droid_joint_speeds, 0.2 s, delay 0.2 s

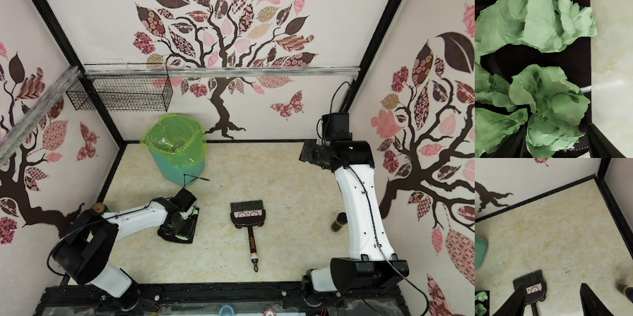R joints 0 82 102 -69 0 19, 349 -306 348, 65 0 -76, -25 -95 -21, 56. L joints -34 92 47 -37 -1 -19, 232 159 22, 12 -3 -99, -25 -97 0, 62. Camera -127 -53 901, 65 -1 -76, -2 -100 0

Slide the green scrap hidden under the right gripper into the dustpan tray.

[0.00, 0.00, 0.00, 0.00, 0.00, 0.00, 0.40, 0.02, -0.28, 0.29, -0.58, 0.00, 0.02, 0.30]
